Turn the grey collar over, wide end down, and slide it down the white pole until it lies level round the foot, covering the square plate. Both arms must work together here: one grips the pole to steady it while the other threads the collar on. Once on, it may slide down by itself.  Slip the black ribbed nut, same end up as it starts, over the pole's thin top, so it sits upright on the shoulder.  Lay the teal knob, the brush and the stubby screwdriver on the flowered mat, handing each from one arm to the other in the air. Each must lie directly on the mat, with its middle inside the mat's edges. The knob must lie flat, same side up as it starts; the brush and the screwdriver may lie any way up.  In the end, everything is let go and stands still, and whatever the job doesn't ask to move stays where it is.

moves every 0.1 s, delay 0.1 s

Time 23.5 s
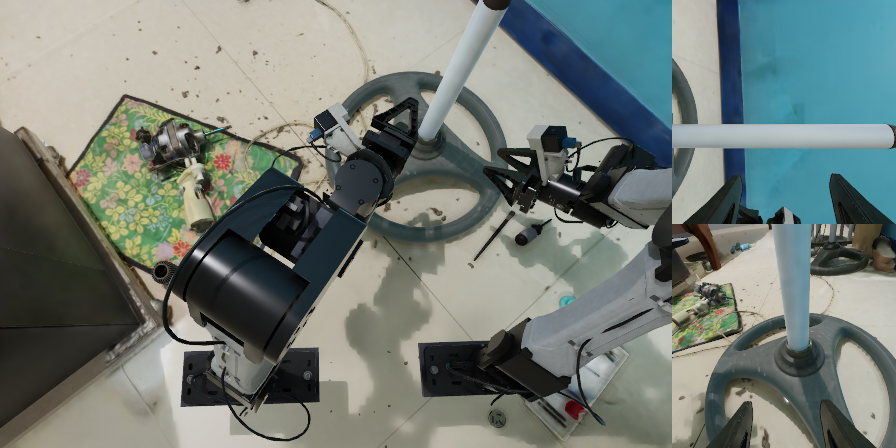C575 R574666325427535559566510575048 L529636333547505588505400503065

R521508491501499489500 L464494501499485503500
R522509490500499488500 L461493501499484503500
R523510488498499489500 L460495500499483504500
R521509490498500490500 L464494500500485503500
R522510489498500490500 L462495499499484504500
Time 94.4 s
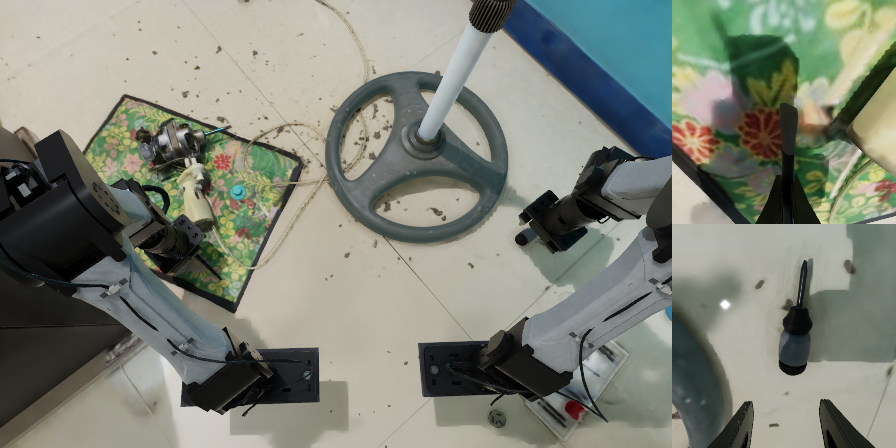C575 R605700301498600501560502420047 L430712294505600504567494574006

R505507496498504499500 L492509491494501505494
R505507497498504500500 L491509491494501505494
R504506497498504500500 L491509490494501505494
R504505497499504500500 L492507492494502504494
R502502498 L492504497497502504494
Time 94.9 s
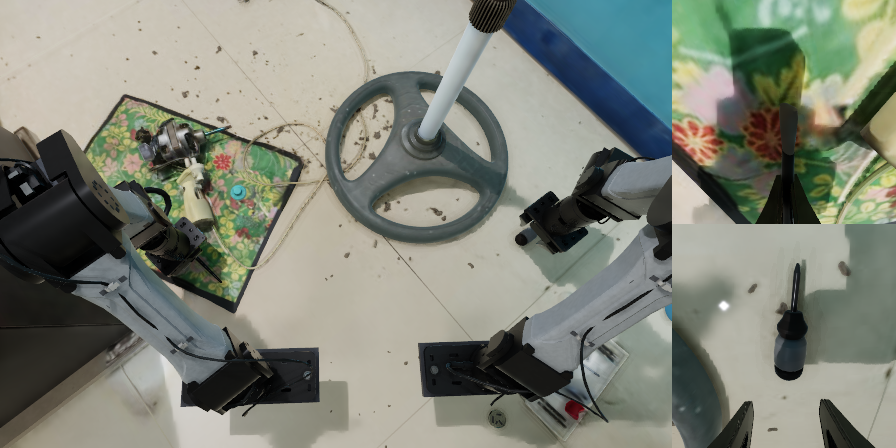C575 R606702301499600500558501418047 L429714292504600501567497574006

R501501499 L493501500498502503494
L497500500
hold
hold
hold
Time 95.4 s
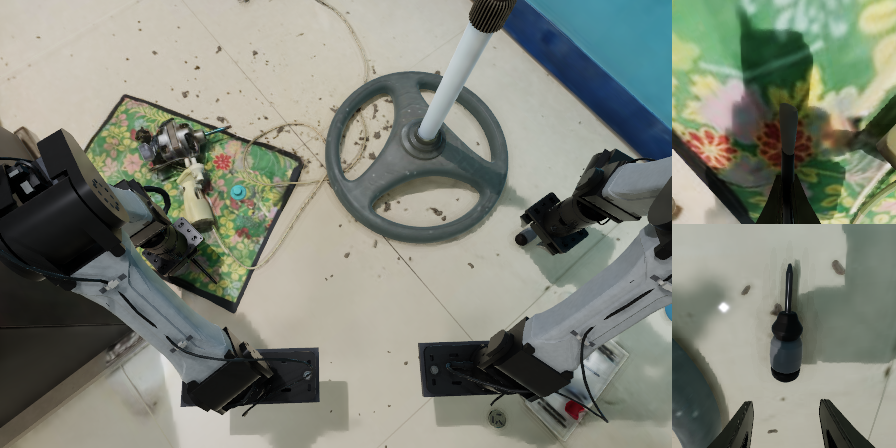C575 R606702300499600500556500417047 L427714292500600499568501573006

hold
R501509501500501500500 L501500500501500499521
R503517502500503500500 L501500500501500499521
R502521500499503501500 L502500500500500499515
R501518499 L502500500
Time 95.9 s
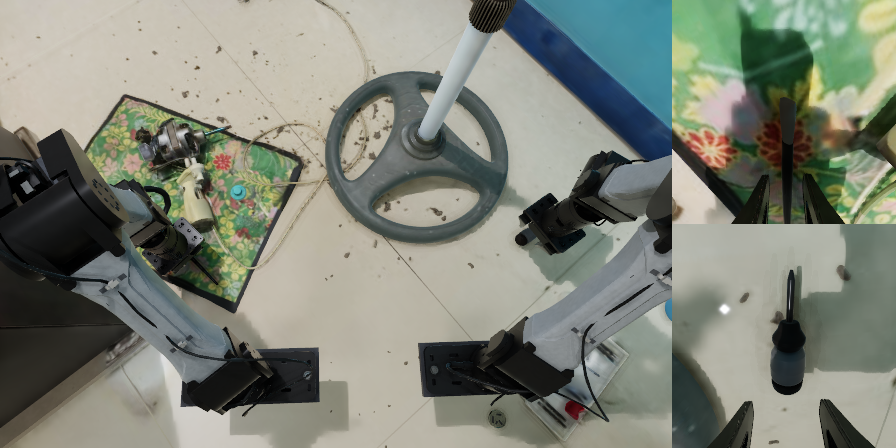C575 R607706301499600500555500416047 L427714292500600498569501573026

R501512501
R501510502
R501509502
R500509500
R499506500
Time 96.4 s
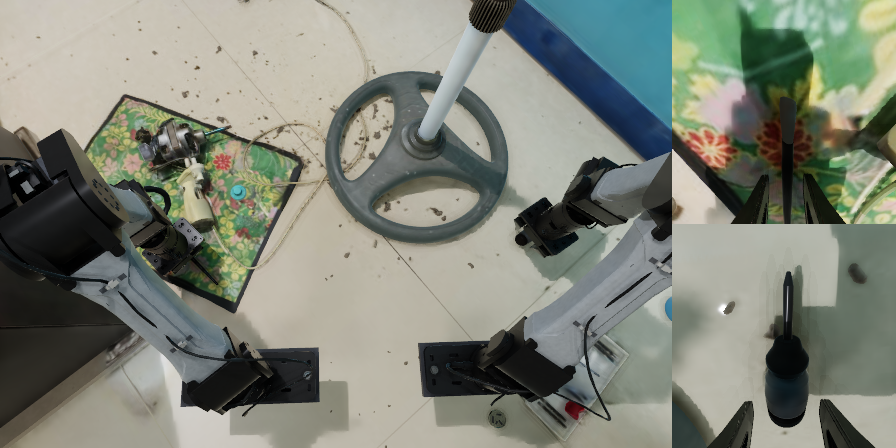C575 R607711301499600499554500416047 L427714292500600498569501573026

R499505500
R500506501
R500506501
R499505500
R500503500
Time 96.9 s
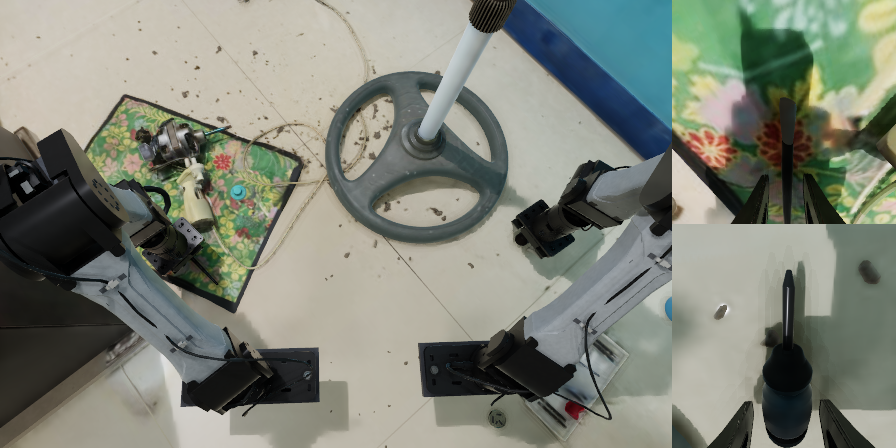C575 R607714301499600499554500416047 L427714292500600498569501573026

hold
hold
hold
hold
R500500500500500500465
R499500500500500500465
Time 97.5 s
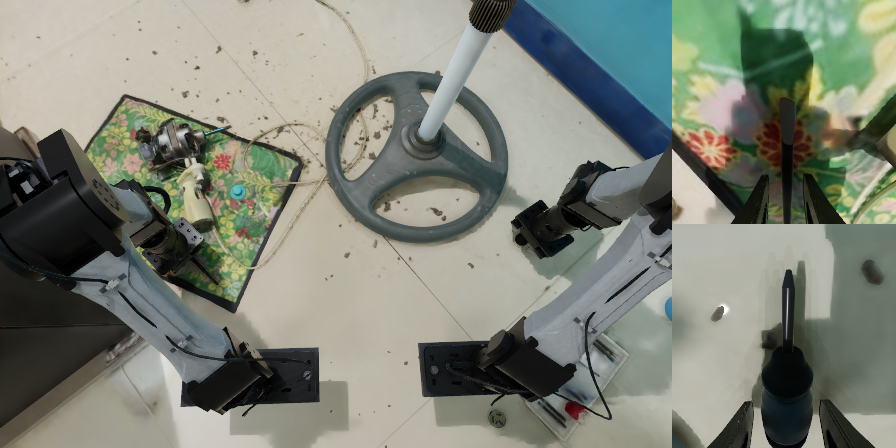C575 R607714301499600499553500416029 L427714292500600498569501573026

R499500500500500500483
R499500500500500500488
R499500500500500500488
R499500500500500500488
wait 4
R497488499501499501490 L500489500
R495475499501498503490 L500477500
R486460500504494507490 L501465504503501500500
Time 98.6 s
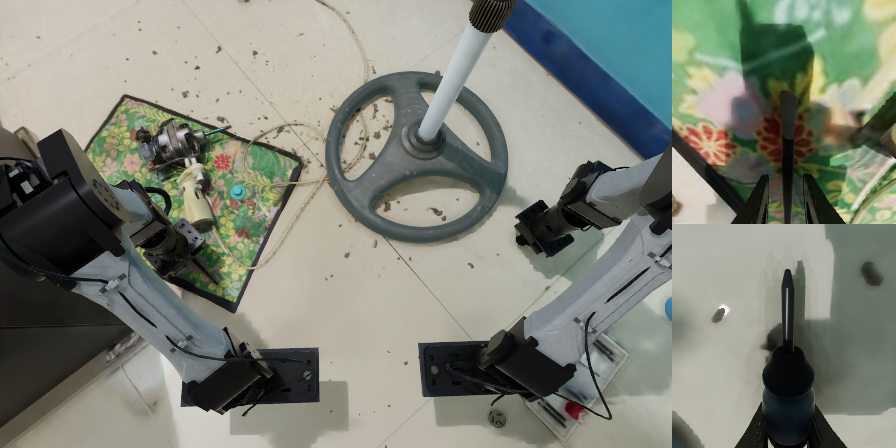C575 R607714300498600499553500415025 L428714290502600496569502572026

R481448505508491509490 L499455510506502500500
R471445508512487512490 L506452510507504496527
R461448506513485516490 L514454508507506492527
R448453504514483518490 L520452511510509488513
R441457505515482520490 L523450516513512486500
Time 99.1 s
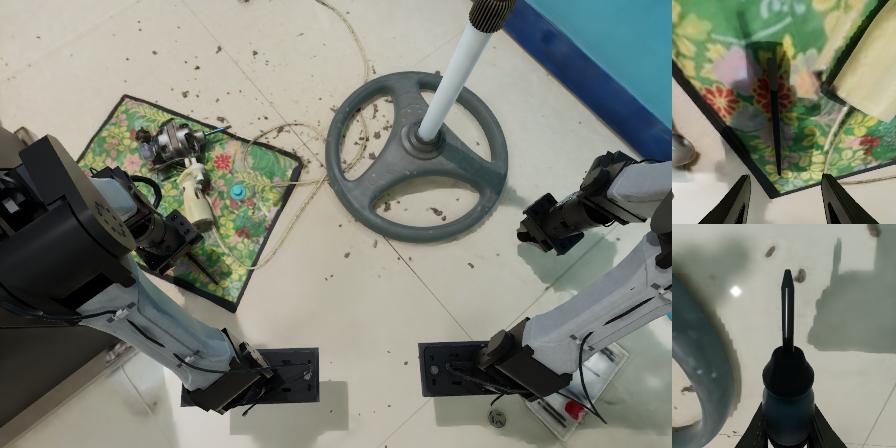C575 R597695299483598504561514422025 L433697291512599497571493570053

R440463506514482519490 L521452520515512486500
R444469506513484517490 L517456523515511488500
R448472505512486516490 L517460521514510489500
R448474502511487516490 L518462520514510489500
R447475502511487516490 L520462519514510488500
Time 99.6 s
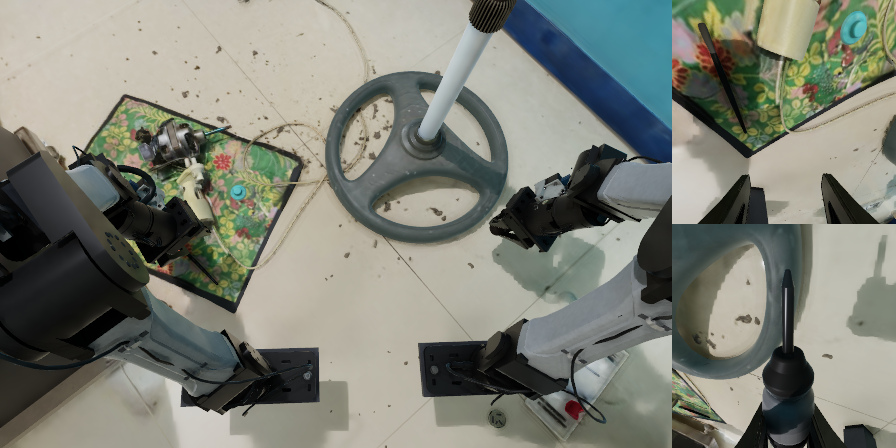C575 R578685301463592510568535436025 L442682294533594503574472560053

R447476501511487516490 L520462519514510489500
R447476500510487516490 L522462520515511489500
R447476499510488516490 L524462520515511489500
R447477499510488516490 L524462519515510489500
R447478498510488517490 L526463519515510488500
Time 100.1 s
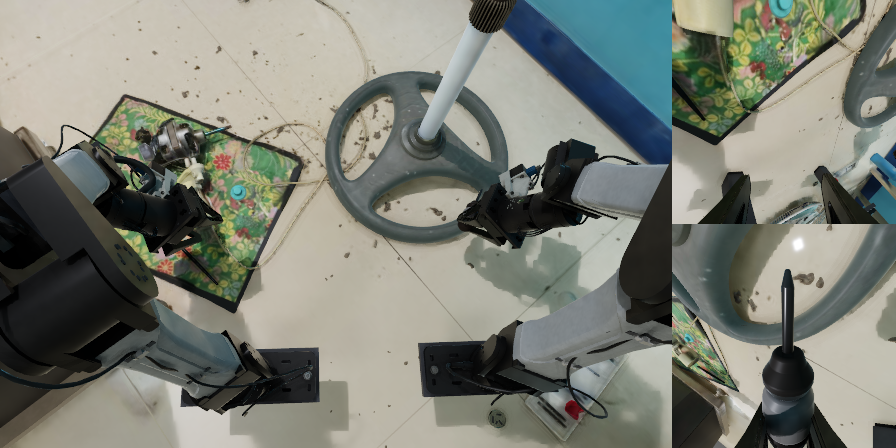C575 R562680301449585511571549449025 L451671296549587506573455551053

R447478499510489517490 L527464519515510488500
R448478499510490517490 L528465519515510488500
R447478498509490518490 L530468518515510488500
R447478496508490518490 L532470518515509488500
R447478495507490518490 L533472517515509487500
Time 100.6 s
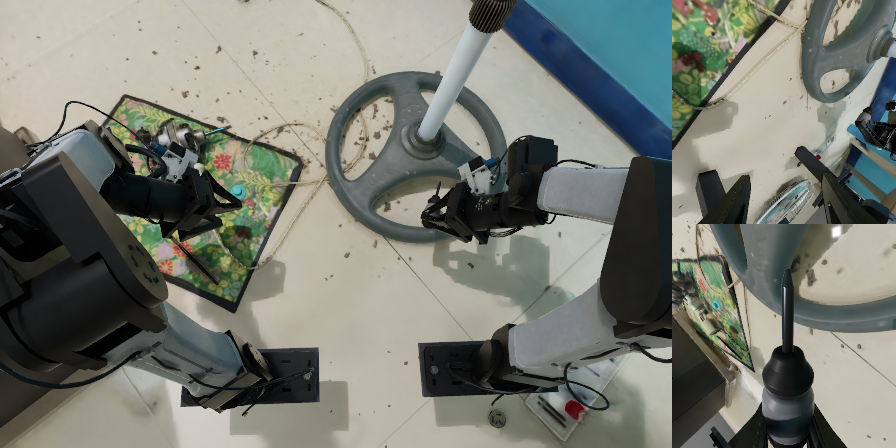C575 R542676302434574511568566468025 L463661301566575507568436537053

R447479494506490519490 L535476516514509487500
R448479493505490519490 L535481515514508486500
R448480491504490519490 L536485513513508486500
R449483488502490518490 L536493511512508484500
R450487486500490518490 L537501509510508484500
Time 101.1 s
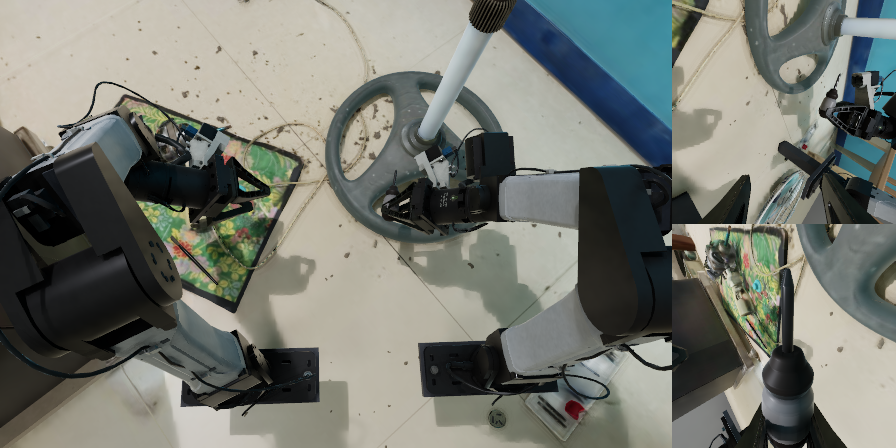C575 R522671304421560511559580488025 L476655305578562507559422521053

R454490483498490516490 L535505507509508484500
R467493482495492513490 L527502503507505488500
R473494483494493511490 L522504501507504489500
R476495485496493510490 L519506500506504490500
R476495485497493509490 L519509498505504490500
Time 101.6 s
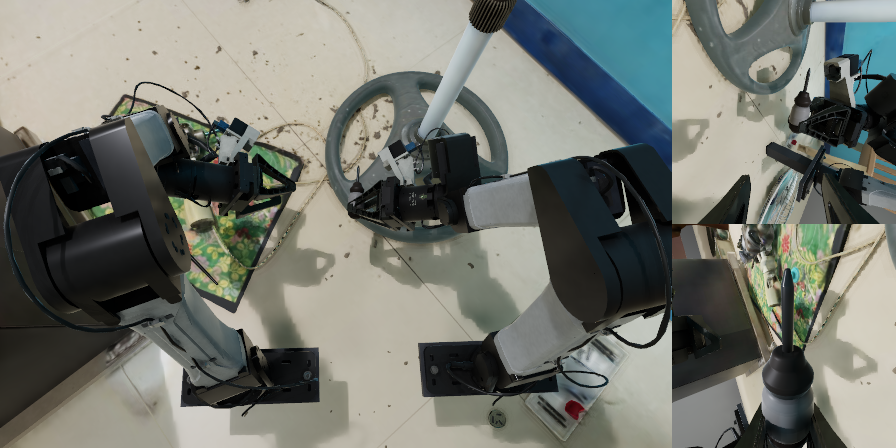C575 R510670304413549506549587496025 L485658307586551505550414512053

R479495485497493508490 L516508498505504492500
R483495485496494507490 L514505498505503493500
R486496486497494506490 L512504497504502494500
R487496487497495506490 L511504497503502494500
R488496488498495506490 L511504497503502494500
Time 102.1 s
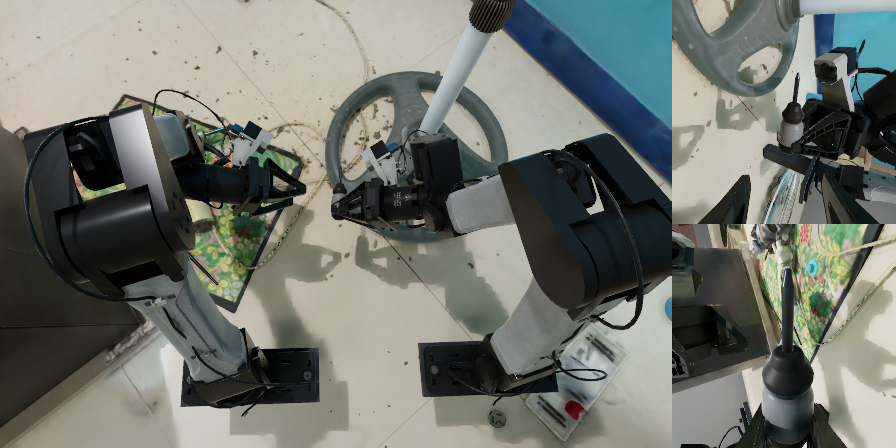C575 R503669303410544503544590499025 L489661308590544503544410506053

R488496488498494506490 L511505497503502494500
R489497487497494505490 L510503498504502495500
R492496488498495504490 L508501498503501496500
R494495490499495504490 L506500498503501497500
R495494491499496504490 L505500498502500498500
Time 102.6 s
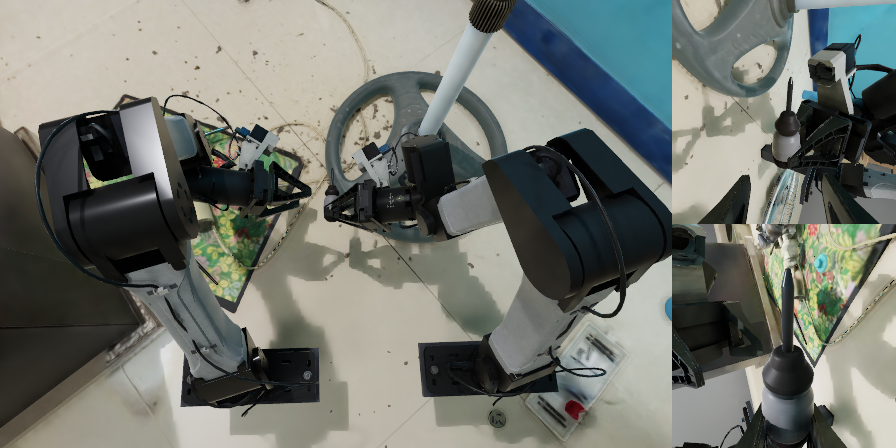C575 R500669302409542501542591499025 L491663307591541502541409505053

R496495491499496504490 L505500498
R496495491499496503490 L505499498
R496496490498496503490 L505499497
R497496491499496502490 L504499497
R499498493499497502490 L502499498
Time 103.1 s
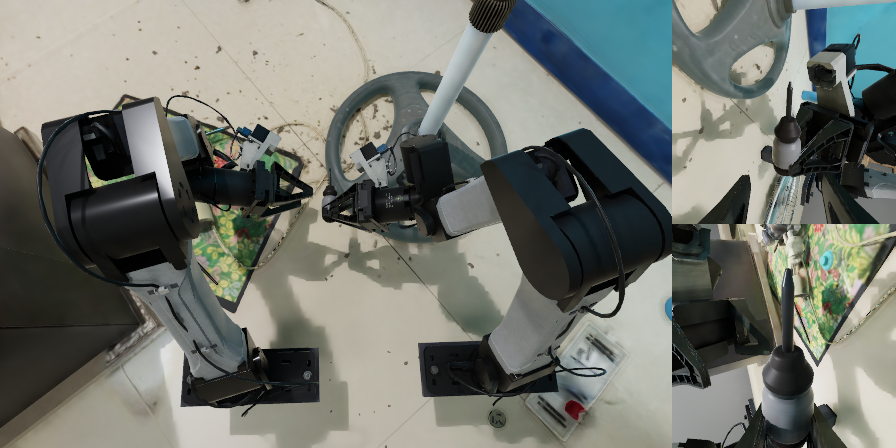C575 R499668301408539499539592500025 L492663307592540502540408504053

R500498496
R500499498
hold
hold
hold
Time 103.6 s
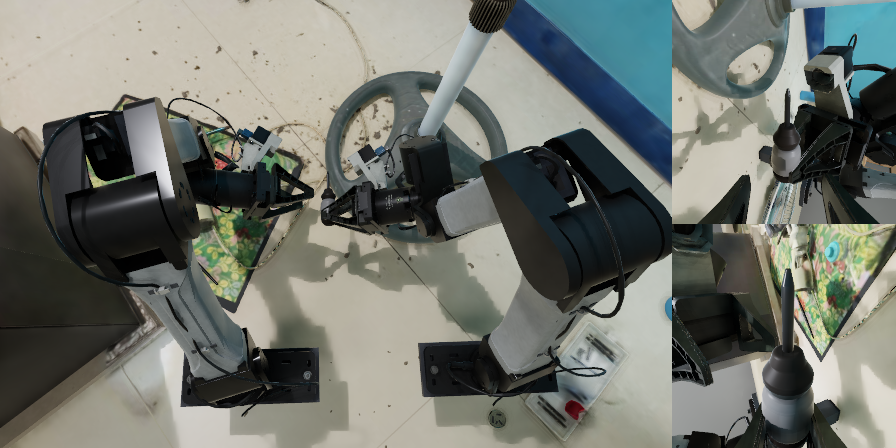C575 R499668300408538497538592499025 L492663307592539502539408504053

hold
hold
L507502503
L514505506
L513503504
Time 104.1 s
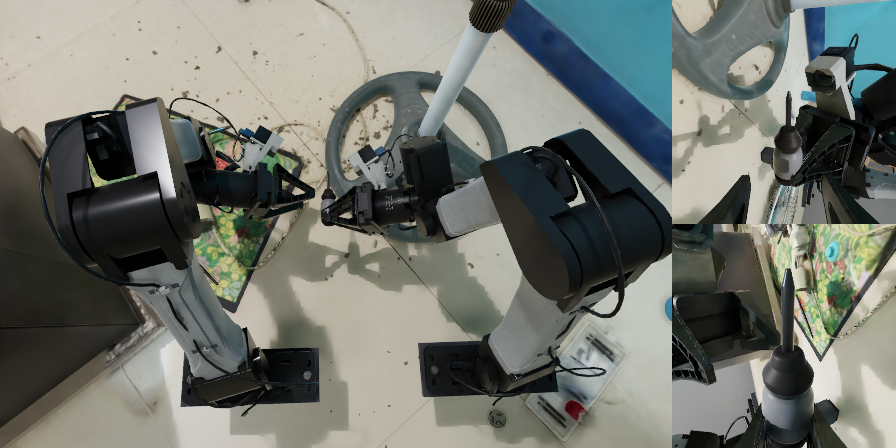C575 R499668300408538497538592500025 L494664308592540502540408500053

L513501502496499499500
L511501502497498499500
L512501502497498499500
L508498501496498499500
L506497501496498499500
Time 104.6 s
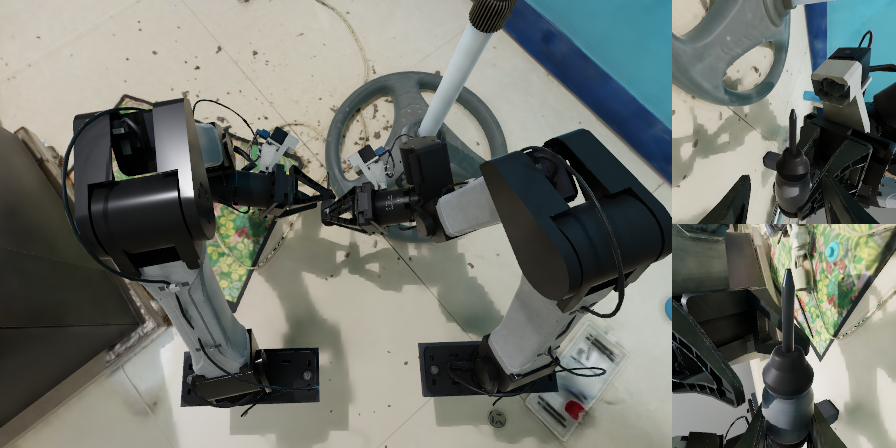C575 R499668300408538497538592500025 L499667308592540501540408500053

L506497502
L507498502
L508498502
L508497502
L505496502
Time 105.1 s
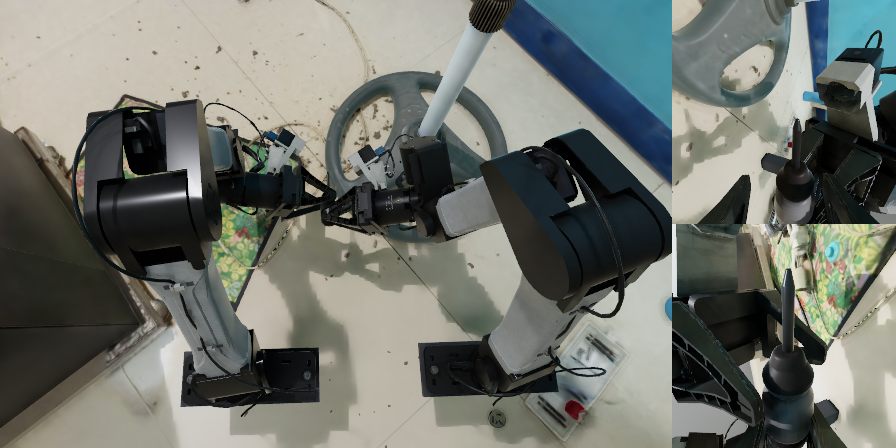C575 R499668300408538497538592500025 L502669308592540501540408501053

L502494502
L500494503
L500495503
L500495503
L500495502
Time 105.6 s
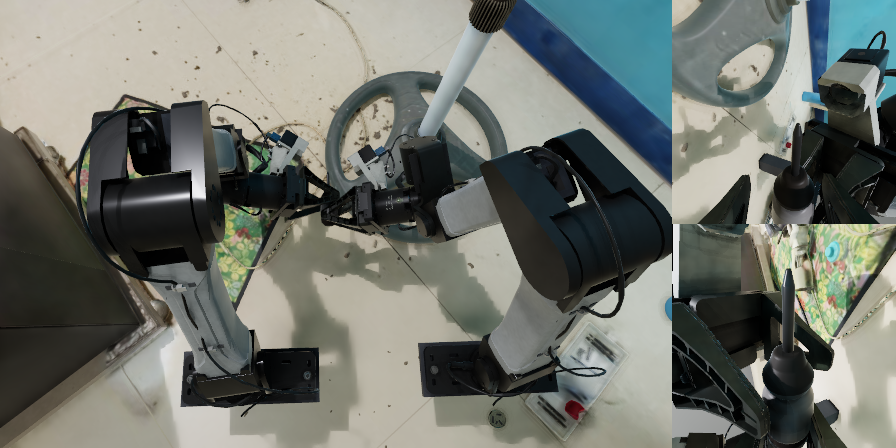C575 R499668300408538497538592500025 L503668308592539501539408503053

L500496502
L500497501
hold
L500500500501500500460
L500500500501500500460
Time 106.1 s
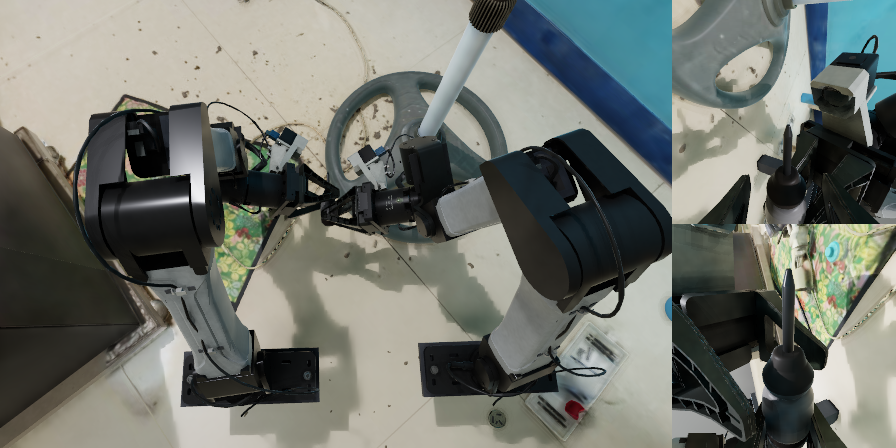C575 R499668300408538497538592500025 L503667309592539502539408503033

L500500500500500500480
L500499500500500499488
L500499500500500499488
L500499501500500499488
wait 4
R501500500500500499523
R501499500500500499523
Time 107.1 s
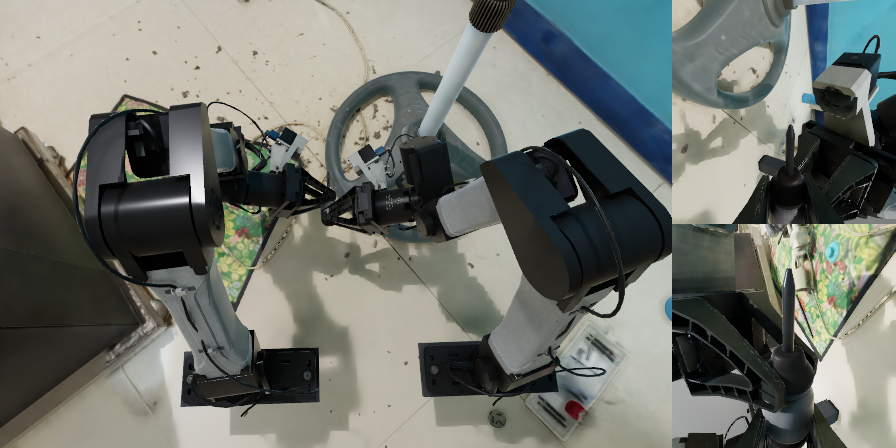C575 R499668300408538497538592500029 L503667308592540502540408503025

R507497501500500500515 L498501501501500501490
R513493502 L496503501501500503490
R522486503 L491507501501501506490
R530480506505500502500 L486510500501501510490
R522482509508500503500 L477516500502502516490
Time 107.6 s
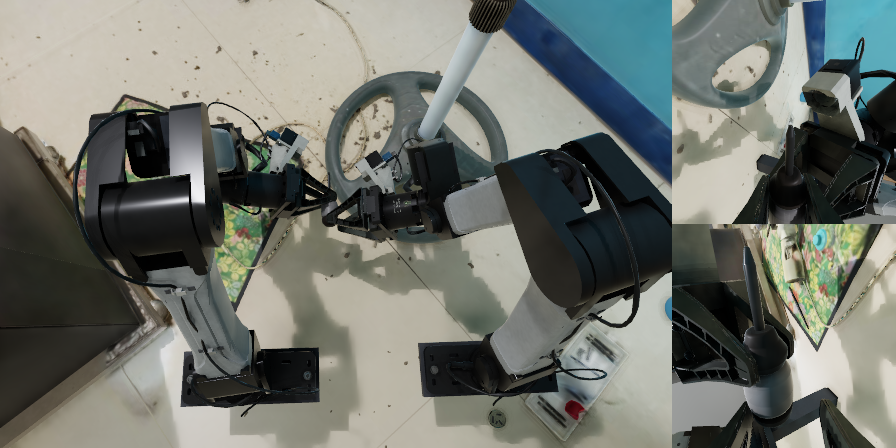C575 R506668297409541494542590491047 L503667308592540501540408502025

R509485513511498504500 L469520501503503520490
R500487510509497504500 L462524501504504525490
R499489509506498504500 L458527501505505528490
R499489509504499504500 L455529499505506531490
R500490509504500504500 L453529500505506532490
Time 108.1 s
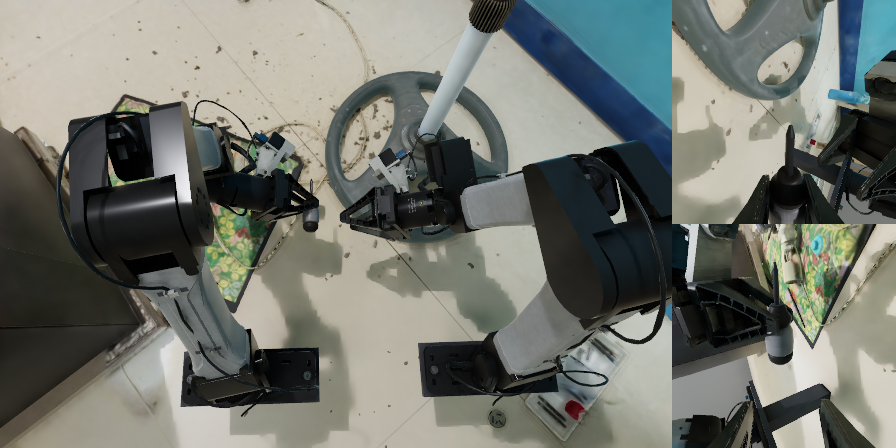C575 R508666298409541495541591498047 L492675306581559499559419498025

R500492508503500503500 L452530500505505533490
R500494504 L451531500504504533490
R499496503 L451532497502503533490
R500498501 L452533492499503533490
L452534489498502533490
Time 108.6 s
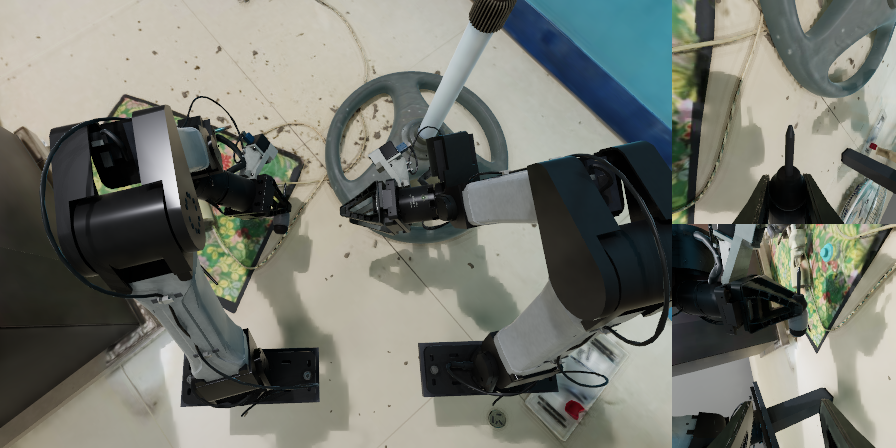C575 R508664300408538496538592500047 L479684308559581501580441489025

L452534488498501533490
L453536487497500533490
L454537486495499532490
L458539485494499531490
L464540482492498528490
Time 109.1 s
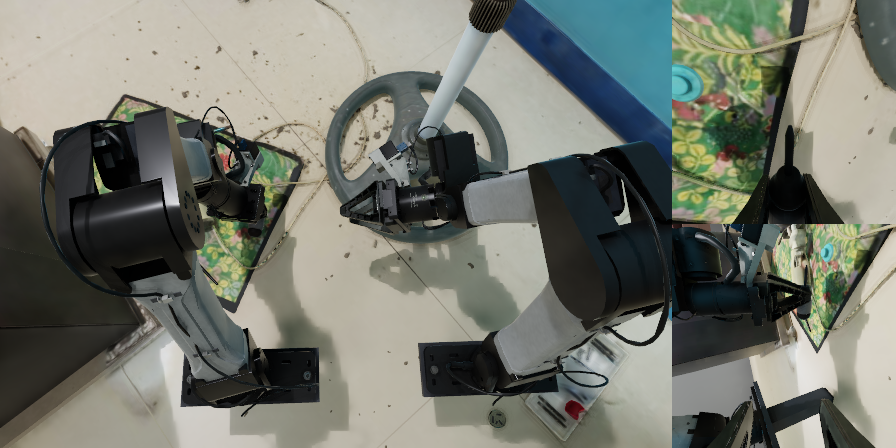C575 R508664300408538496538592500047 L464697310526597505596476483025

L472532480492497522490
L478527482493497518490
L481524485494497516490
L484524485494497514490
L486521484494497513490
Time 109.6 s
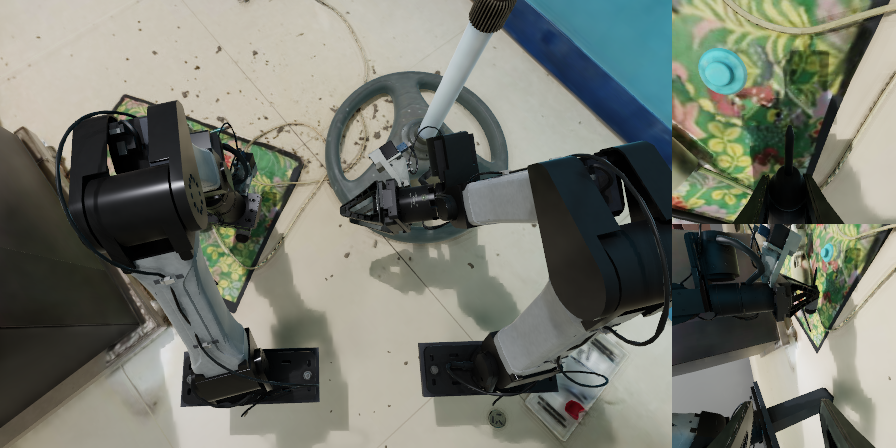C575 R508664300408538496538592500047 L458705308510599504598491483025

L488519485494497510490
L489517486495497509490
L490517487495497508490
L491516488496497508490
L492517488496497507490
